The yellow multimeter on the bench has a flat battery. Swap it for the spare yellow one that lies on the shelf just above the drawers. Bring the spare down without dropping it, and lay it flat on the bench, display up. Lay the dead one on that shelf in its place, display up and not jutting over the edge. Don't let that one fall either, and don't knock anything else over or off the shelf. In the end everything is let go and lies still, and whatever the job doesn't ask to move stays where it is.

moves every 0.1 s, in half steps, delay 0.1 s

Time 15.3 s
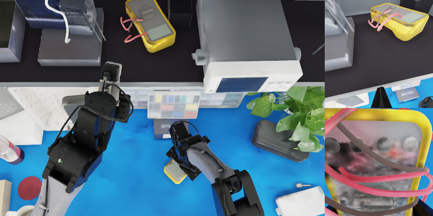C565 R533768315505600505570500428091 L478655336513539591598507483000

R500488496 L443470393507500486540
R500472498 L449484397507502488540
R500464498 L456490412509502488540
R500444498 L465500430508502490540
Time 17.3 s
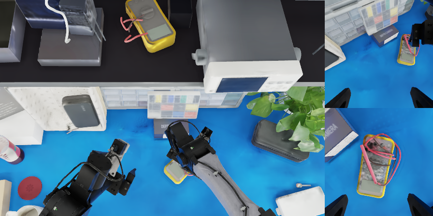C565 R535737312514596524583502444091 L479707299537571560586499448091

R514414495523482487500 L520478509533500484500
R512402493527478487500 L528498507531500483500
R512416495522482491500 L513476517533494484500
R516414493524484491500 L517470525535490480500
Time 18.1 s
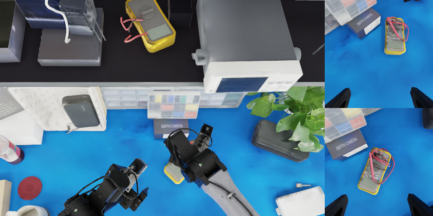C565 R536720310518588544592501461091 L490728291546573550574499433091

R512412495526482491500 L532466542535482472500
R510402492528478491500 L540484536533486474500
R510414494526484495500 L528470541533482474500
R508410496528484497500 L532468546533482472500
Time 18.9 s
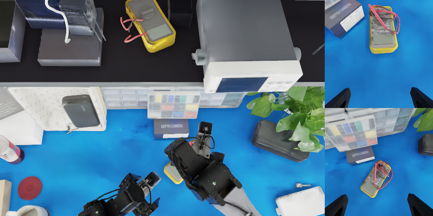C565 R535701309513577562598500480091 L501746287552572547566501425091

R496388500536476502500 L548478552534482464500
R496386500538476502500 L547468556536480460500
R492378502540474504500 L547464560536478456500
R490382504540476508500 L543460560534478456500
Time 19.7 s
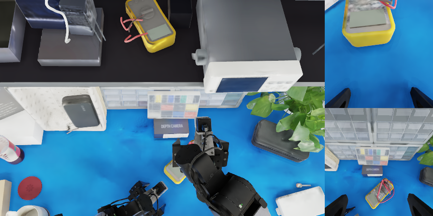C565 R530678310497559581600498506091 L508769286556569547563502422091

R484366507543474512500 L525414557528476463500
R484378507539476514500 L519416555526476467500
R475384523537478516500 L515422553524476469500
R466394540535480516500 L514424551523476471500
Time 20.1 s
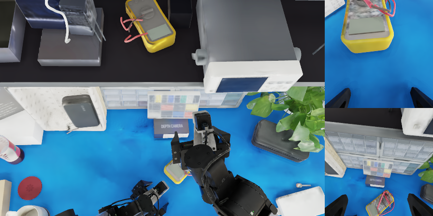C565 R528666312488548587599495516091 L510768287559564549563501422091

R468404542531482516500 L510426551521476473500
R459414554529484517500 L508434544519478477500
R455420562529486517500 L506444538517482481500
R452414572529488519500 L505458528513486487500
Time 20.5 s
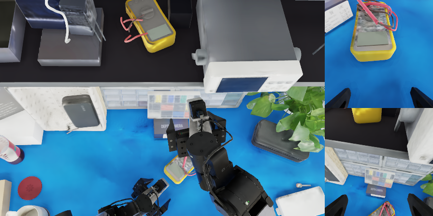C565 R524661320484542589598494520092 L511763290561558555567501425091

R464418550527488519500 L501476520508490492500
R466416550527490521500 L501486512506494496500
R470414545529490521500 L502492506
R470412551529492521500 L502496502
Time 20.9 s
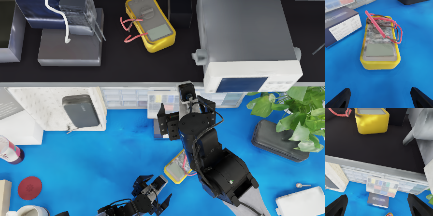C565 R519660329482540590597494522092 L511759293560552560570501429091

R470420547527492519500
R478422531525492517500
R483422523525492517500
R487420519525492517500
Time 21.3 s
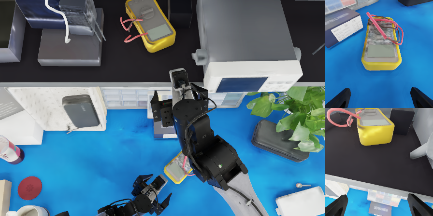C565 R514658338481536592597495522092 L511759294560551561571501430091

R487424521523492517500
R485430523521494517500
R485434519519494515500
R487432513519492515500
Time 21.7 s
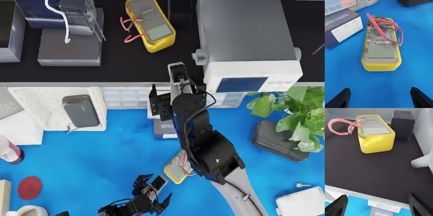C565 R513656341480533592597495523092 L511759294560551561571501430091

R489432514519492515500
R491432512521494515500 L500504498
R494432508521494515500
R496436506519494515500
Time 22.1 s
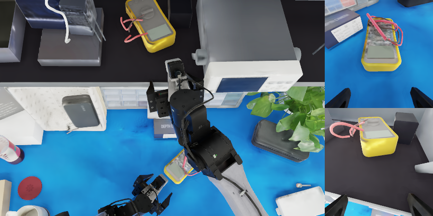C565 R511656343479532592597495524092 L511759294560551561571501430091

R498438504519496515500
R498440504517496515500
R500442502517496513500
R500442500517496513500
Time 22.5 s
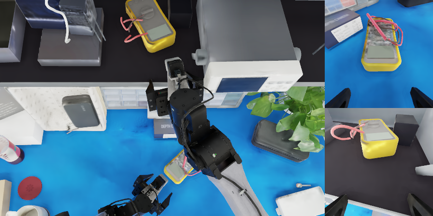C565 R511655344479531593597496524092 L511759294560551561571501430091

R500446498515496513500
R498458496512496509500
R498474496508496506500
R500488498
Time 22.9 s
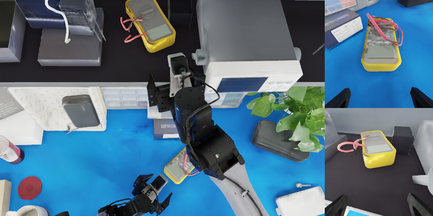C565 R511649344476524594597499525092 L511759294560551561571501430091

hold
R502502496
R502502496
R502502496
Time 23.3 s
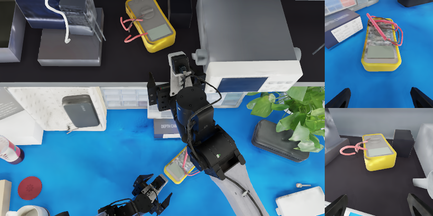C565 R510648344475523594597500526092 L511759294560551561571501430091

R502502496
R502502496
R502502496
R502502496
R502502496
R502502496
R502504498
R500504498
R500506500
R498508502
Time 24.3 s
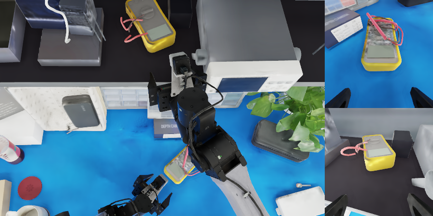C565 R511647344475522594597500526092 L511759294560551561571501430091

R498508502
R498506502
R500502500
hold
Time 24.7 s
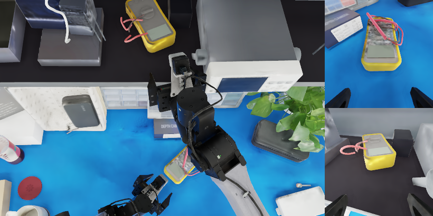C565 R511648344475523594597500526092 L511759294560551561571501430091

hold
R496502510500504498500 L506502504
R493502520500508500500 L514504511502500498500
R488502533500512500500 L523506519504500494500
R486502549500518500500 L533498526508500490500
R481500559502520500500 L538486534511500485500
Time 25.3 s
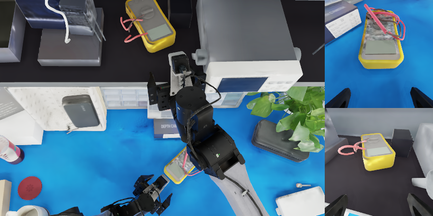C565 R511648346477523595597499524092 L512763294558555560571503429091

R481500559502520502500 L544476538513498481500
R485496555504520502500 L542474536515498479500
R487490553504520504500 L538476534515500479500
R490490548506516506500 L534476534517500479500
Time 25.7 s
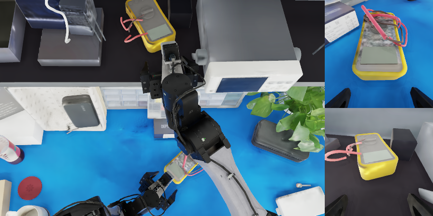C565 R508650354484524596599497517092 L517766298559552562571503430091

R490492546504514506500 L532472534517500479500
R490498542502512506500 L535470532517500479500
R492494544504510506500 L533470532515500479500
R494502542502508504500 L531474532515500481500
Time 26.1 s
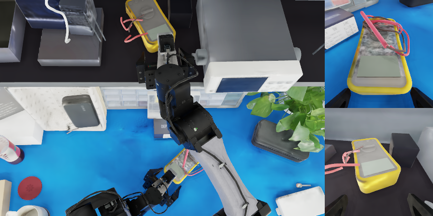C565 R506648359488522597599498513092 L521766302561546564572502430091

R492506542500506504500 L527478529513500483500
R496504546502506504500 L525480525513502485500
R498504546 L523480523513502485500
R496506546500500502500 L523480523511500486500
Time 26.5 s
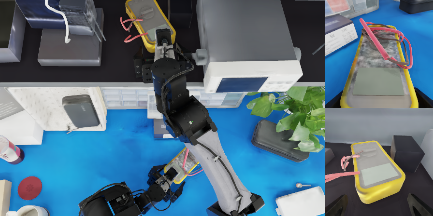C565 R505648363489521597599498512092 L525767306563541566572502430091

R494504546 L521482523511500486500
R492508536 L515480519509500488500
R490514532498494500500 L509484514508500490500
R488518531496492500500 L507484512506500490500
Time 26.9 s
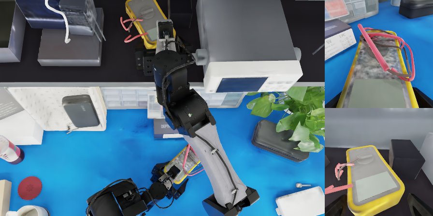C565 R505647368489519598599500511092 L528767308564538567572502430091

R490516534496492500500 L509486512506500490500
R488516531496494498500 L506486510506500492500
R487518529496494498500 L504486508506500492500
R489520529496494498500 L502486506504500494500
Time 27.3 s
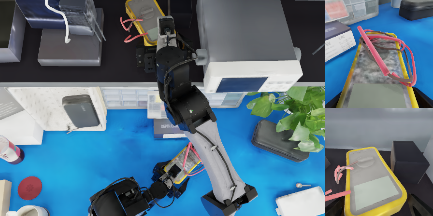C565 R505647370486519597599500514092 L529767309565536567572501430091

R491518528496494498500 L500486506504500494500
R493518524496496498500 L500488504504500494500
R493518520 L500488504504500494500
R493518518 L500490504
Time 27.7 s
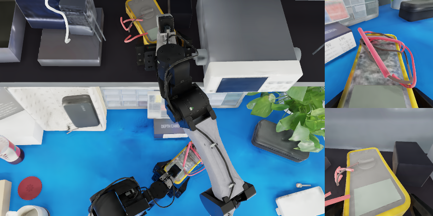C565 R504647372484519597599500516092 L529766310565535567572501430091

R493518518 L498494502
R495518518
R495518514
R498514510 L498504498
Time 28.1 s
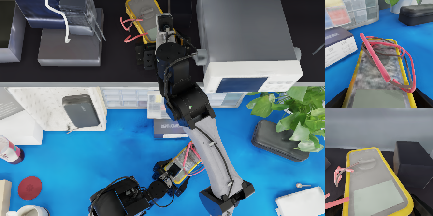C565 R504648373484519597599500517092 L529764310566532568572501430091

R500506504 L496506498
L496506498
R502496498 L498504498
R502496498 L498504498
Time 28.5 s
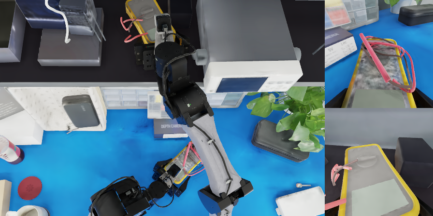C565 R503650374484521596599500517092 L529765310566532568572501430091

R502496498 L496504498
R502496498 L496504498
R502496498 L498504498
R502496498
R502496500
R502496498
R502496498
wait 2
R498498498500498500500
R494498498 L502500502
R486498495500492500500 L502502502
R480498493500488500500 L504502504
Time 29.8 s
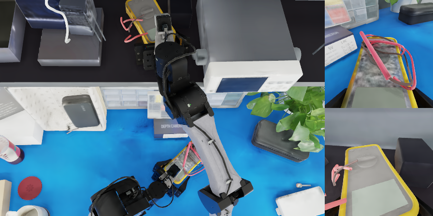C565 R504649374484521596599500517092 L529765310566533568572501430091

R474502493498486500500 L506502504
R470502493498484500500 L506498506
R468502494498480500500 L508496506500500498460
R464504498498478500500 L508494506502500498460
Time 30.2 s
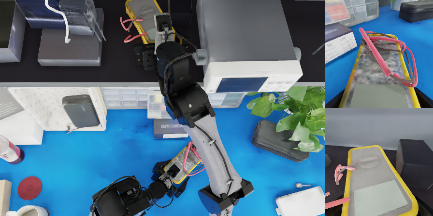C565 R503648373481521596598500520092 L528767310565534568572501430086

R466506506498476500500 L508492506502502498460
R467508510498474500500 L508492506502502498460
R467514512498474500500 L508492506500502498460
R469518513498476498500 L508492504
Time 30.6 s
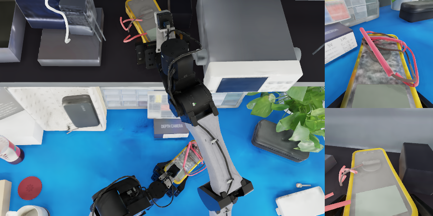C565 R502647374474520595597500526092 L528767310565534568572501430082

R471518511496482498500 L508478504
R474518509498486498500 L506464502502500498490
R474516507496490500500 L504442502
R476518503496490500500 L502424500
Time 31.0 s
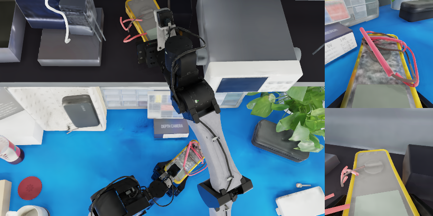C565 R502647375469520593595500531092 L528766310565535567571501430082

R478518503496492500460 L498404498504500492490
R478518503496492500460 L496390500509500488490
R478518503496492500460 L480380501511500485490
R480518503496492500460 L464376504511498483490
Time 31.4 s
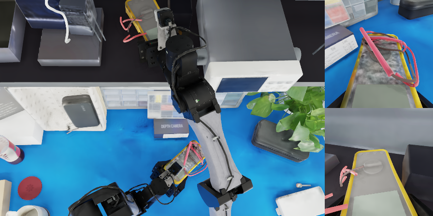C565 R502647375469520593595500531087 L527761309564542565570503429082

R482518503496494500460 L442384505509496484490
R482516503496494500490 L432394505509496486490
R482516503496494500490 L444412501509498486490
R482512501 L444420499507500488490
